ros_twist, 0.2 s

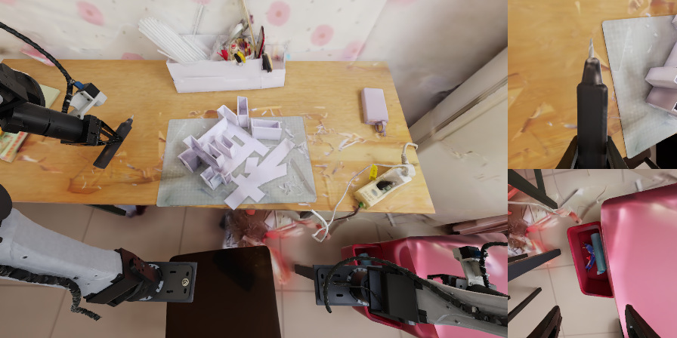R 4 -540 627, 27 2 -96, -13 -99 -6, 62. L 336 377 836, 27 -36 -89, -16 -93 32, 25. Camera 56 -1 1291, 40 1 -92, 2 -100 -1

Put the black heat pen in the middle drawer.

right_twist: {linear: {x: 0.078, y: -0.003, z: 0.110}, angular: {x: 0.29, y: -0.23, z: -0.21}}
right_gripper: {position: 0.062}
left_twist: {linear: {x: 0.024, y: -0.133, z: 0.025}, angular: {x: -0.30, y: 0.18, z: 0.10}}
left_gripper: {position: 0.000}
